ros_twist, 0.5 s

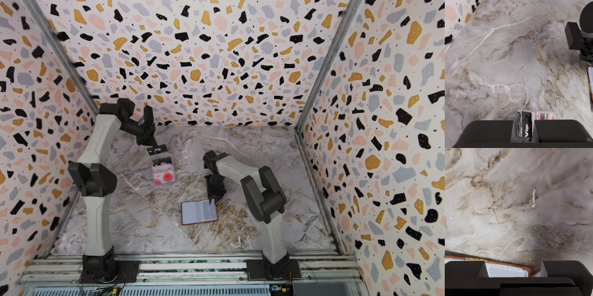R 262 -73 21, -7 22 -97, 13 -96 -23, 20. L 470 191 176, 15 -68 -71, -96 -28 7, 0. Camera -123 -90 870, 64 -3 -77, -2 -100 2

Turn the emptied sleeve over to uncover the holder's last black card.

right_twist: {linear: {x: -0.001, y: 0.000, z: 0.000}, angular: {x: 0.00, y: 0.00, z: 0.00}}
right_gripper: {position: 0.022}
left_twist: {linear: {x: -0.004, y: -0.001, z: -0.025}, angular: {x: -0.02, y: 0.07, z: 0.00}}
left_gripper: {position: 0.000}
